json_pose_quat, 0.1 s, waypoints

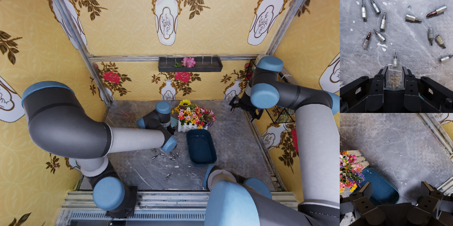R 329 -310 317, -1 -1 -100, -67 -74 1, 85. L 366 85 61, 0 1 -100, -13 99 1, 26. Camera -120 36 880, 64 2 -77, 1 -100 -2
{"right": {"position": [0.329, -0.310, 0.317], "rotation": [0.006, 0.934, -0.358, -0.002], "gripper": 0.085}, "left": {"position": [0.366, 0.085, 0.061], "rotation": [0.000, 0.066, -0.998, -0.003], "gripper": 0.026}}

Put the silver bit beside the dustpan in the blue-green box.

{"left": {"position": [0.362, 0.085, 0.043], "rotation": [-0.001, 0.061, -0.998, 0.002]}}
